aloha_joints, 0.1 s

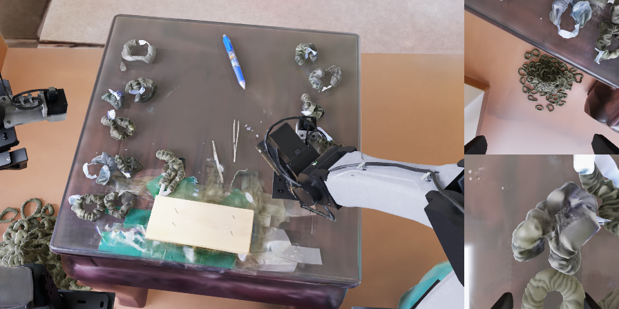R joints 45 97 48 -22 20 43, 268 -113 14, 43 -2 -90, -3 -100 1, 55. L joints 14 80 71 -72 2 81, 253 372 158, 13 0 -99, -91 -39 -12, 92. Camera -88 -7 843, 44 3 -90, 5 -100 0
[0.244, 1.402, 1.236, -1.265, 0.038, 1.415, 1.00, 0.781, 1.688, 0.830, -0.381, 0.340, 0.755, 0.60]

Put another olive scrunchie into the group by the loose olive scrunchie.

[0.244, 1.402, 1.236, -1.265, 0.038, 1.415, 1.00, 0.785, 1.619, 0.894, -0.522, 0.337, 0.759, 0.61]
